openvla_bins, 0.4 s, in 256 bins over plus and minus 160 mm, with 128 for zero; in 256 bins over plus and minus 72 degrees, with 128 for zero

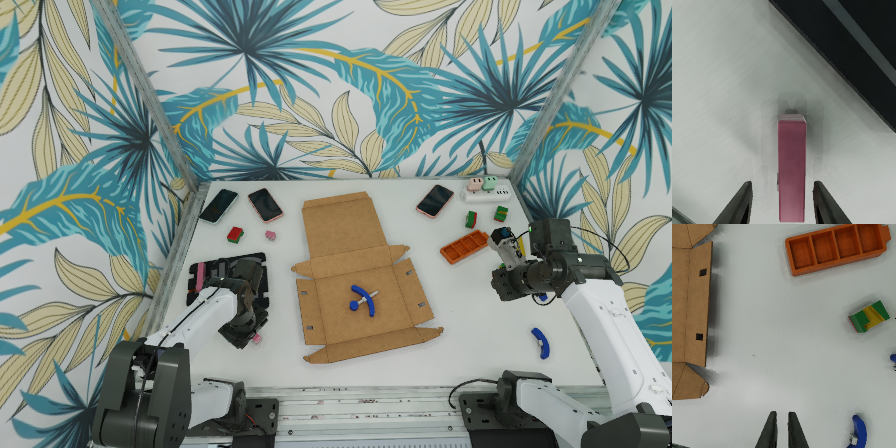R 372 137 762, -11 25 96, 96 -22 16, 6. L -220 277 835, -7 59 81, 59 -63 51, 40. Camera 859, -2 -62 -78

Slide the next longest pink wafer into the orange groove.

128 128 128 128 128 128 16 128 129 128 128 128 128 112
